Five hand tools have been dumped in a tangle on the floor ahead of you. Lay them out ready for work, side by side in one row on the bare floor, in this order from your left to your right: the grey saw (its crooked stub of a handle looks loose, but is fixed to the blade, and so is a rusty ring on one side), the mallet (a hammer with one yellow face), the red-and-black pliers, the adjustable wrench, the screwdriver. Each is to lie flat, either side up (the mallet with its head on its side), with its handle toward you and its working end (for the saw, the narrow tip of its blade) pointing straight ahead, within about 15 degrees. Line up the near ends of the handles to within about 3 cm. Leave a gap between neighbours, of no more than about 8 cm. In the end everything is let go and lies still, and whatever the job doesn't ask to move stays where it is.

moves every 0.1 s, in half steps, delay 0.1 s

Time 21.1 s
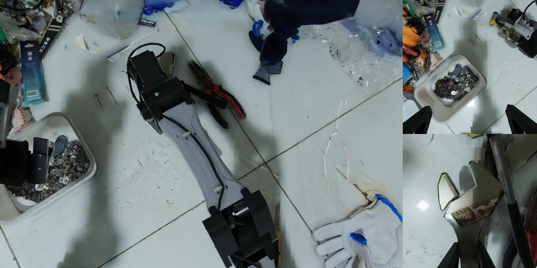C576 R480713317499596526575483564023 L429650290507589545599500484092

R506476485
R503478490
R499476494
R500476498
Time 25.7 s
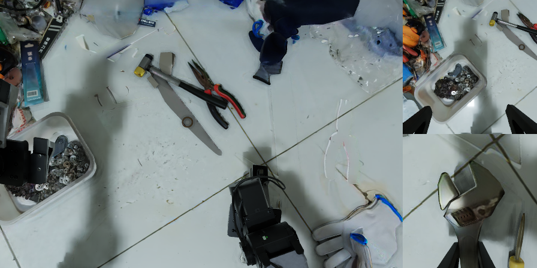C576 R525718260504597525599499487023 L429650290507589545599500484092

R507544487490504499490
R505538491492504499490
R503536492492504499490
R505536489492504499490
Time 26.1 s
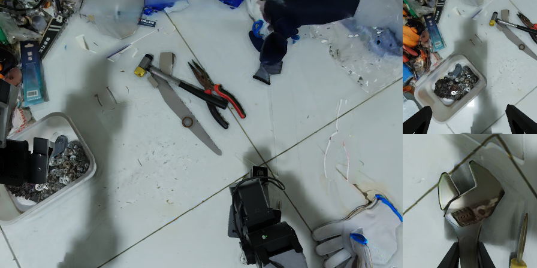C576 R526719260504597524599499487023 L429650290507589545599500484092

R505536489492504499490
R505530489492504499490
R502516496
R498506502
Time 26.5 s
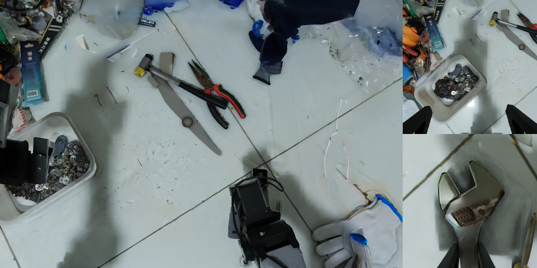C576 R526723258505598520599498486023 L429650290507589545599500484092

hold
hold
hold
R502502496
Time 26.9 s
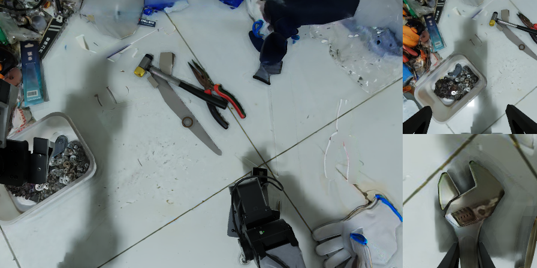C576 R526724259505598521599499485023 L429650290507589545599500484092

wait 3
R502500498498498500530
R502500498498498500530
R502500498500498500524
hold
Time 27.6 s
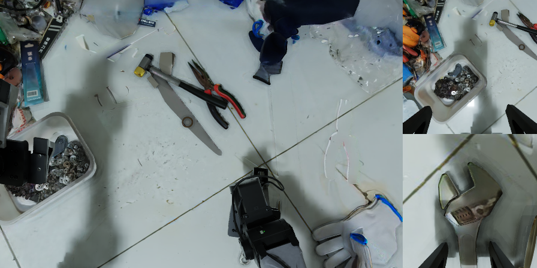C576 R526724259505598521599499484051 L429650290507589545599500484092

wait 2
R498476500
R496450504502498500500
R497418506
R495392509
R488378521504488500500
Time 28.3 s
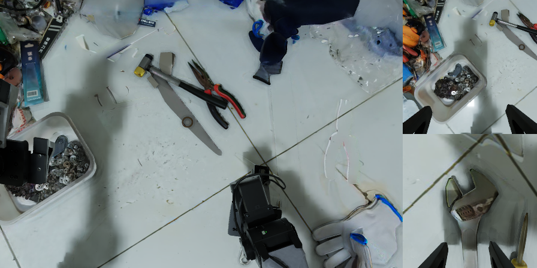C576 R526718261504597523599500484051 L429650290507589545599500484092

R481378526500480496500
R463412563501462494500
R444450591505446491500
R432486610505434489500
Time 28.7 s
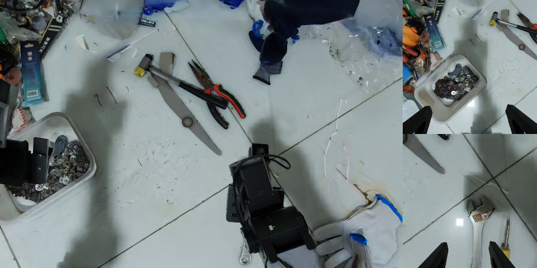C576 R522700271501595530600501493051 L429650290507589545599500484092

R424490623511428493500
R414474647524426501494
R407466658531424505494
R406466660531422509495
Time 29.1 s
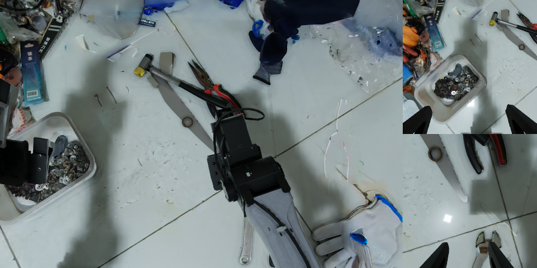C576 R512700289495595530597497525047 L429650290507589545599500484092

R406468660529422509500
R405470658528422513500
R407472654526422513500
R412492647524424515500
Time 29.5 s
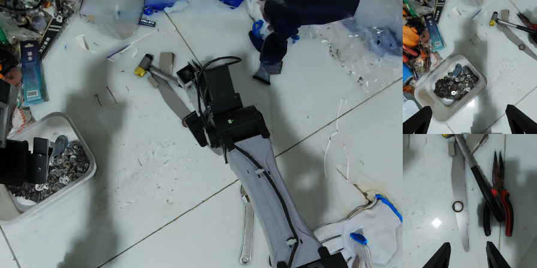C576 R498697313478590538582496558045 L429650290507589545599500484092

R416516632520426514500
R435550586509440511500
R453572546501452508500
R472554505494468505500
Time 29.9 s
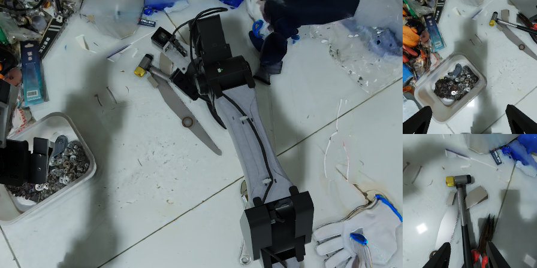C576 R486700336461583539560491579045 L429650290507589545599500484092

R482522500496480504500
R488496497498488504500
R490490501501492506500
R492500499498494504500
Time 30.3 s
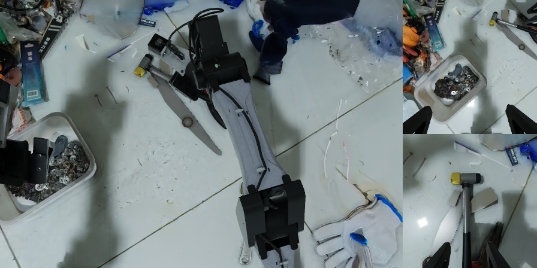C576 R485704336457584534553493585045 L429650290507589545599500484092

R494506499
R496506498
R498506498
R500504498
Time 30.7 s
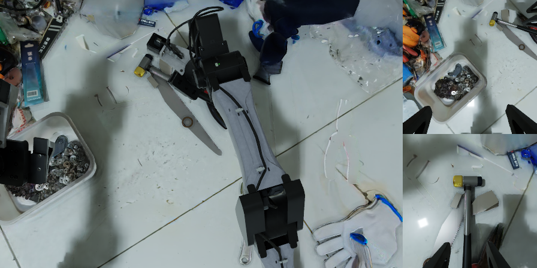C576 R484704336455583533551494586045 L429650290507589545599500484092

hold
hold
hold
hold
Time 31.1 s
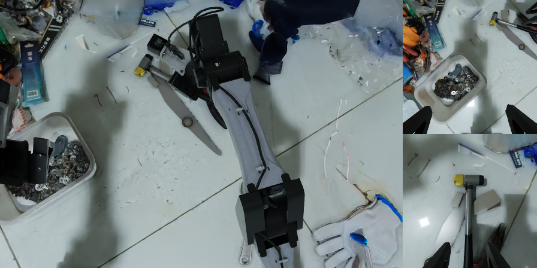C576 R484705336455583532551495586044 L429650290507589545599500484092

hold
R492514517506500501495
R484532532512502503495
R480552533510500503500
R477566529508500503500
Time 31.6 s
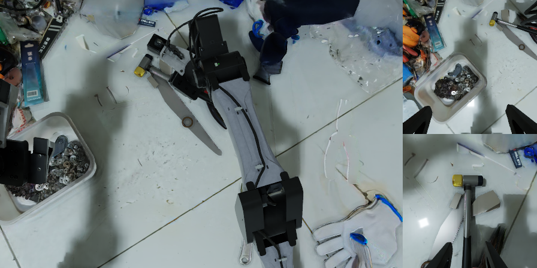C576 R483707337455583533551494586040 L429650290507589545599500484092

R480570514502500500500
R483568506
R486554502498502500500
R487544495498502498500
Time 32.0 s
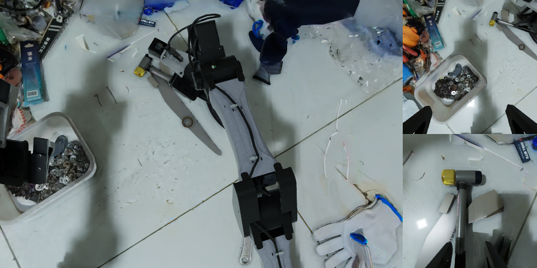C576 R483716339455583533551494586040 L429650290507589545599500484092

R486530498
R486522498
R486518498
R486516498
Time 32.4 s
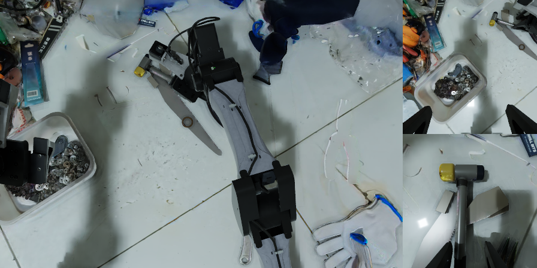C576 R483718339455583532551494586040 L429650290507589545599500484092

R488518497
R486518498
R488514497
R494508501
R500504504
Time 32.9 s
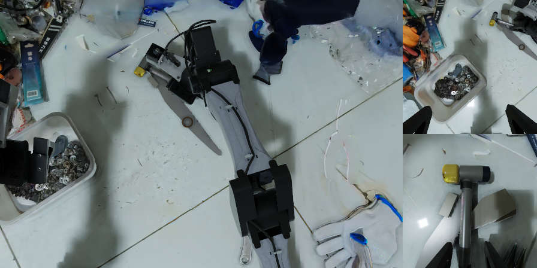C576 R480720338454583532550495586040 L429650290507589545599500484092

R506502503
R508502503
R508502501
R506500501
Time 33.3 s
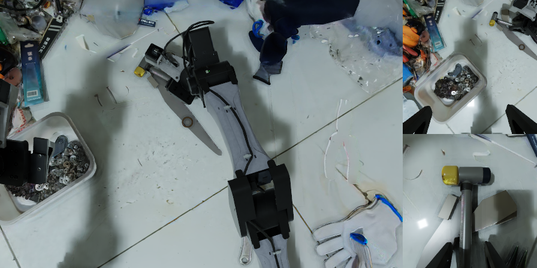C576 R480721339455583532551494586040 L429650290507589545599500484092

R504498502
hold
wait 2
R500498500500498500460
R500498500500498500460
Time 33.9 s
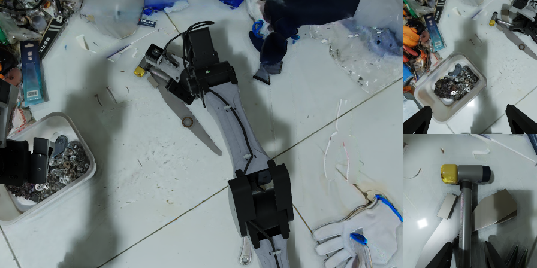C576 R480721339455583532551494586028 L429650290507589545599500484092

R500496500500500500485
R498496500500498500486
R498496500500498502486
R500496500500498502486
R498476504502498502490
R497454506504500502490
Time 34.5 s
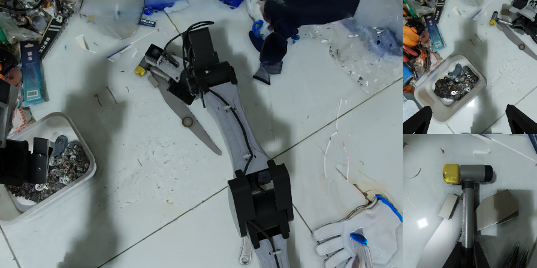C576 R480721339456584532551494586015 L429650290507589545599500484092

R497434506506500503490
R497414506513500505490
R497400506515498506490
R496386504515498508490
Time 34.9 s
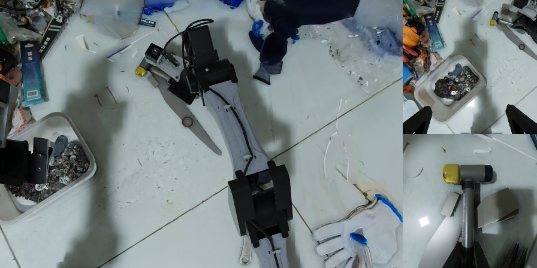C576 R481720338456585531551496586015 L429650290507589545599500484092

R495386509517498508490
R493386513519500508490
R494390515521500510490
R494392515521498510490
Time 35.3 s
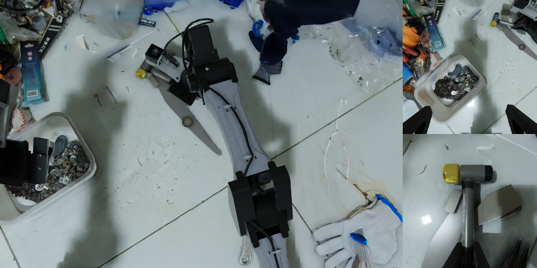C576 R481720337457586529551497586015 L429650290507589545599500484092

R494392517521498510490
R494392517521498510490
R494396515521500510490
R494408515519500508490
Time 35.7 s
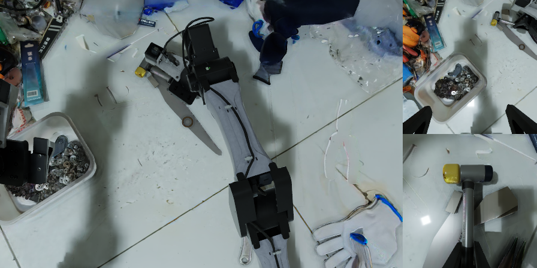C576 R481716337456585530551496586015 L429650290507589545599500484092

R495432511515500506490
R495468509507498505490
R496500504
R496516502
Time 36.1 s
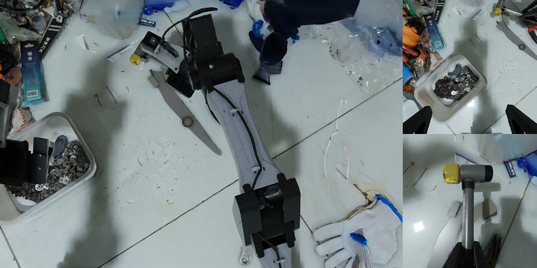C576 R480703339454580537552490585015 L429650290507589545599500484092

R498526498
R500526500
R500526500
R500524500
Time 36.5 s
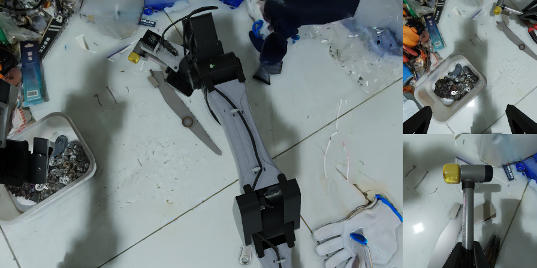C576 R480703339453580537551490585015 L429650290507589545599500484092

R500524500
R500522500
R500514500
R500504500
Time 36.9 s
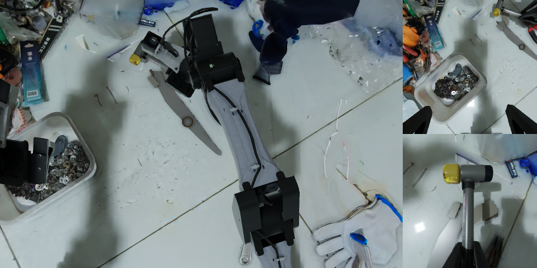C576 R480706339453581536551492586015 L429650290507589545599500484092

hold
R500494500
hold
hold
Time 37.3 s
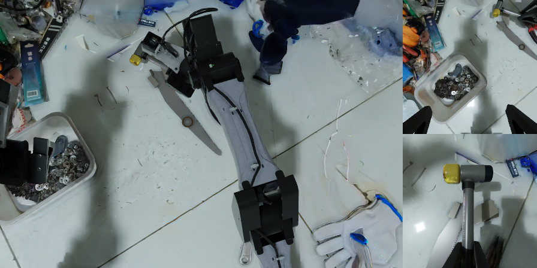C576 R480706339453581536551492585015 L429650290507589545599500484092

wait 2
R501484478500510500490
R501470458500522500490
R502456413502544502490
R500418397512562503490
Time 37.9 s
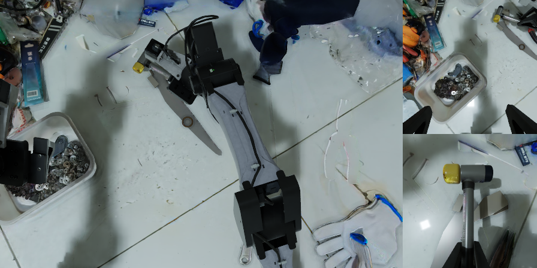C576 R482711333456584532555497583015 L429650290507589545599500484092

R489402387525578505490
R482404393533586506490
R494432394531596507490
R512462390527604505490
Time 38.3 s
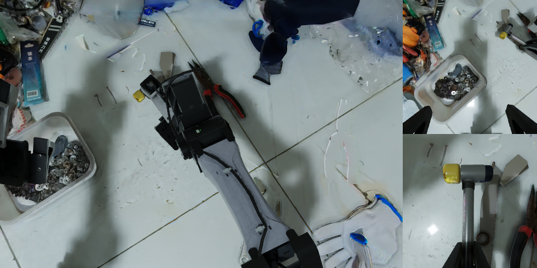C576 R480704308468585543576496565015 L429650290507589545599500484092

R525476386525610505490
R533476384525612503490
R532478394529610507490
R537488401529606507490
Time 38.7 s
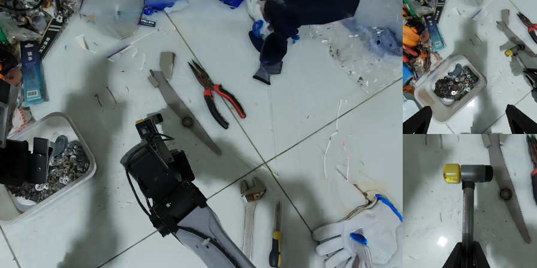C576 R476703287488584554595495530015 L429650290507589545599500484092

R545518436527586507490
R549542468527568503490
R554556496524548497490
R546562513524534495490
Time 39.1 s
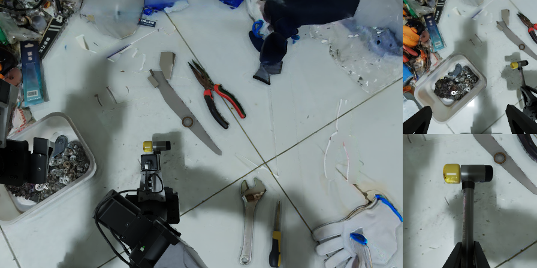C576 R475707275501582558600500498015 L429650290507589545599500484092

R540562514521524492490
R539556510519518488490
R539540510519514486490
R539530510518512484490
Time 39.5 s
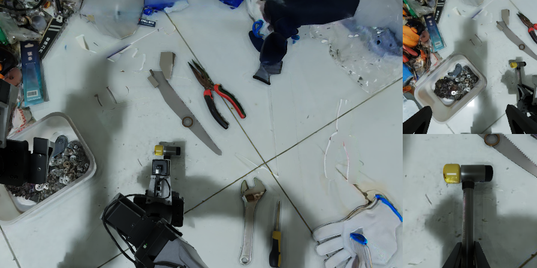C576 R477718274505582558600501491015 L429650290507589545599500484092

R541526505516512482490
R545526503514512480490
R546520501514512480490
R547512503514512480490
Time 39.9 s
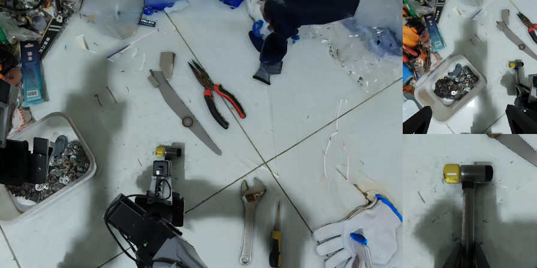C576 R477721275505581558600500491015 L429650290507589545599500484092

R544510501514510482490
R544510501514512482490
R544510501514510480490
R544510501514510480490
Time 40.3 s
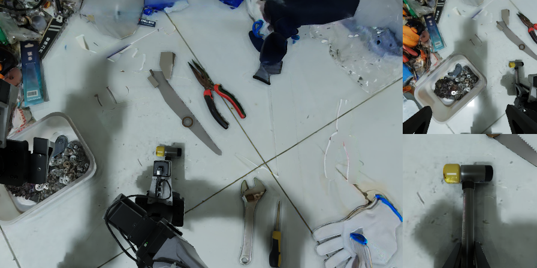C576 R478722275506581558600500490015 L429650290507589545599500484092

R542508501512510483490
R532504500510508485490
R522500501507506489490
R518500500505504489490
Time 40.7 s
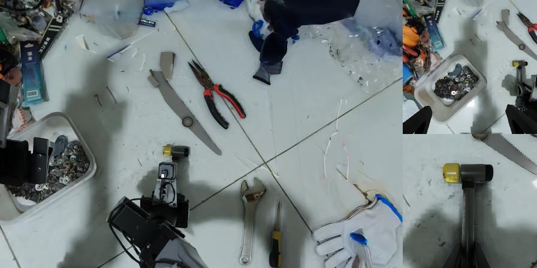C576 R481723275511578561599497487015 L429650290507589545599500484092

R516500500503502492490
R514500500501502492490
R510500499
R506500497
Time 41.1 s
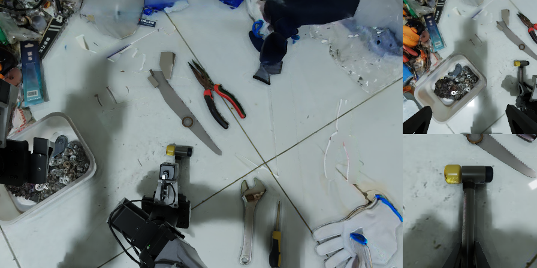C576 R483723275514577563599495485015 L429650290507589545599500484092

R504500498
hold
hold
hold
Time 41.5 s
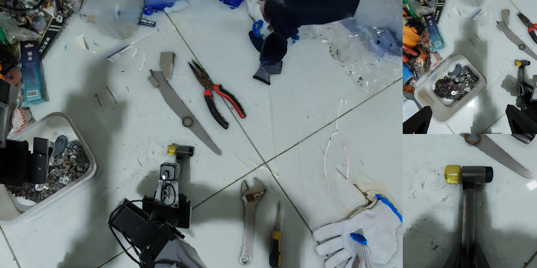C576 R483722276515576563599493485015 L429650290507589545599500484092

hold
hold
R498502498498498500530
R496500498498498502530
R496500500498498502522
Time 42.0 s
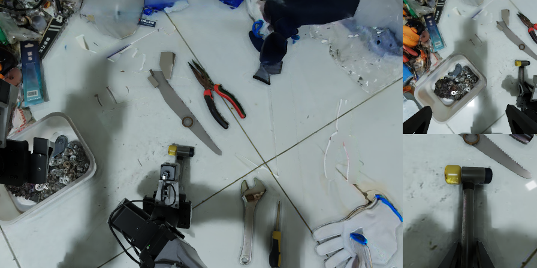C576 R484722276516576563598492484032 L429650290507589545599500484092

R492504499496498504500
R492504499496498504500
R492502497496498504500
R488478501499498506500
R484454504499498508500
R486426504501498508500
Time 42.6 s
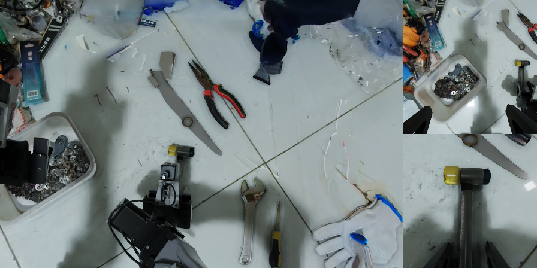C576 R484722275516576563598492484044 L429650290507589545599500484092

R489400505503498508500
R500370516503496508500
R511356525500492504500
R530388567494476501500
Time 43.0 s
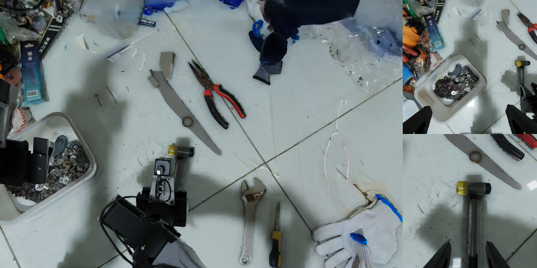C576 R481709277513577563599495486044 L429650290507589545599500484092

R548428605488464499500
R555466631482452498505
R538478639482442500505
R514484643482432504500
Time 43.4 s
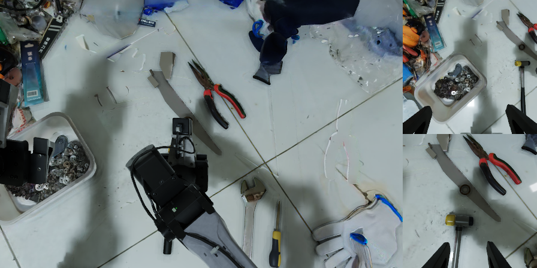C576 R492698294507581558600494495047 L429650290507589545599500484092

R508492640482428504500
R512492638482426502500
R515490633482428502500
R516510621482430502505
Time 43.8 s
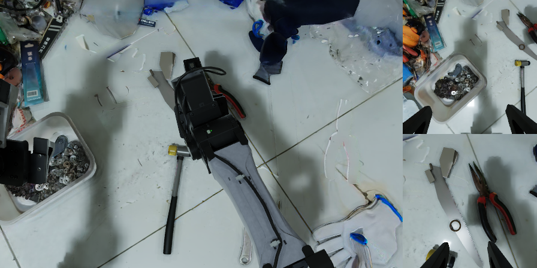C576 R498697320493586550598496521048 L429650290507589545599500484092

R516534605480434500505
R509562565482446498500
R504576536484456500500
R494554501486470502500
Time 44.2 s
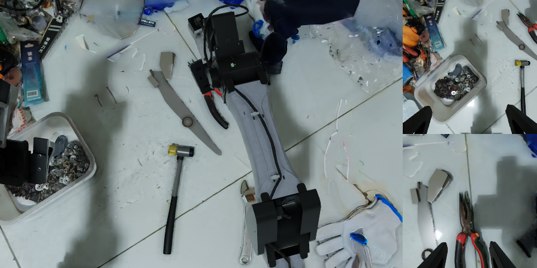C576 R502703339483589541589497545052 L429650290507589545599500484092

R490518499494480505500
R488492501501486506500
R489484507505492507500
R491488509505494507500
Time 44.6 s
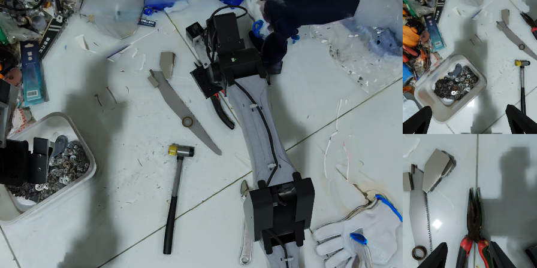C576 R502709338480592534585499553052 L429650290507589545599500484092

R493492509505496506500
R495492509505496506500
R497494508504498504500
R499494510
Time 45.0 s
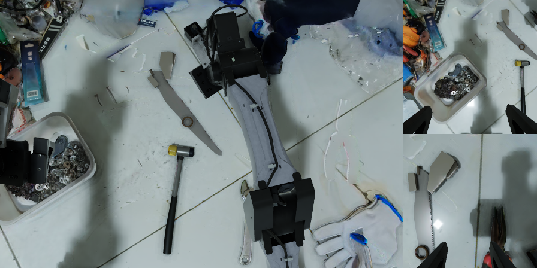C576 R501708338478592533584500555052 L429650290507589545599500484092

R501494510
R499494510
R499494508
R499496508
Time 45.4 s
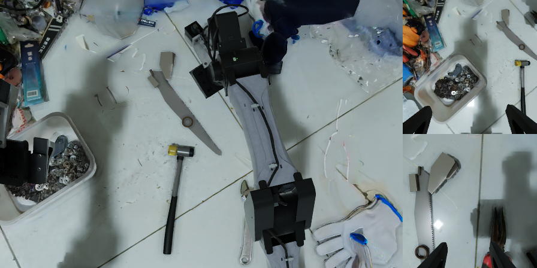C576 R501708338477591534583501555052 L429650290507589545599500484092

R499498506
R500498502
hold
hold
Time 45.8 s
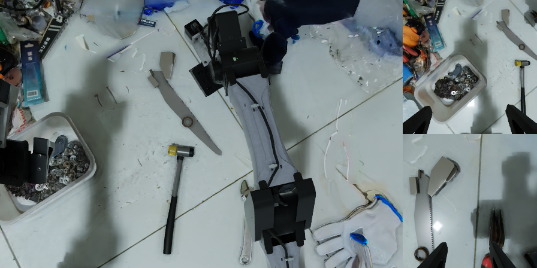C576 R501707339477591535583500555052 L429650290507589545599500484092

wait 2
R524510499
R547518503
R571526508
R586524512504500500500
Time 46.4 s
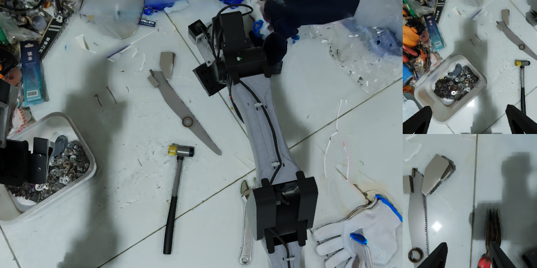C576 R505709340477591535584500554052 L429650290507589545599500484092

R564524517508498501500
R538532512508496501500
R505522511508494503500
R487522508508492503500
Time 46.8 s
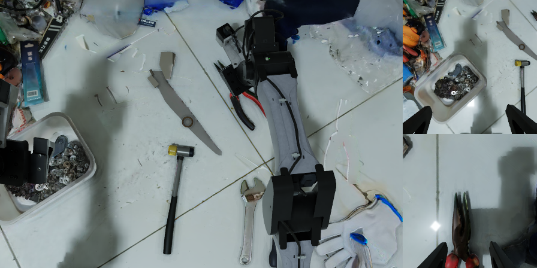C576 R518717342479591536586499552052 L429650290507589545599500484092

R482526500504494502500
R485536492498494500500
R486532487496496500500
R486536483492496501500
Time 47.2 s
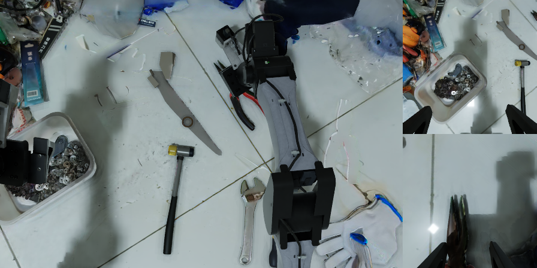C576 R518720344478590538585498553052 L429650290507589545599500484092

R486536480492496501500
R486530481492496501500
R486530481492496501500
R488530479490496499500
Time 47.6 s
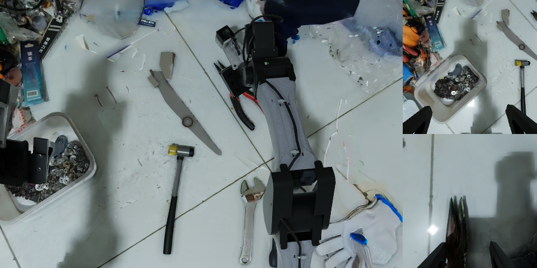C576 R517720344478589539585498553052 L429650290507589545599500484092

R488530479490496499500
R488530479490496499500
R488528479492496499500
R488528479492496499500
R490528479490498499500
R494528479490498497500
